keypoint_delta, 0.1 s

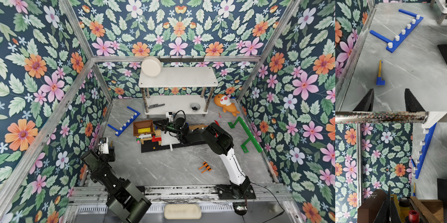R -81 764 521, -94 -1 34, 0 100 0, 5. L -354 798 351, -9 54 83, 100 4 8, 44. Camera 908, 0 78 63, 100 0 0

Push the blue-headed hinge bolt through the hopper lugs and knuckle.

R500500500500505500500495500 L491518500509495502500494504
